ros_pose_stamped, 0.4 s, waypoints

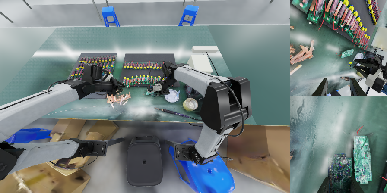R 361 -103 53, -12 44 -89, 95 32 3, 30. L 358 125 136, 37 -59 -71, 38 -61 70, 35. Camera 94 -43 591, 41 4 -91, 3 -100 -3
right_pose: {position: {x: 0.3612, y: -0.1031, z: 0.0533}, orientation: {x: -0.563, y: -0.793, z: -0.147, w: 0.180}}
right_gripper: {position: 0.0304}
left_pose: {position: {x: 0.3582, y: 0.1246, z: 0.1359}, orientation: {x: 0.890, y: 0.254, z: 0.103, w: 0.364}}
left_gripper: {position: 0.0349}

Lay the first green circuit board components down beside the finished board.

right_pose: {position: {x: 0.3569, y: -0.1045, z: 0.0605}, orientation: {x: -0.540, y: -0.813, z: -0.151, w: 0.153}}
right_gripper: {position: 0.0251}
left_pose: {position: {x: 0.3582, y: 0.1246, z: 0.1356}, orientation: {x: 0.890, y: 0.254, z: 0.103, w: 0.364}}
left_gripper: {position: 0.0360}
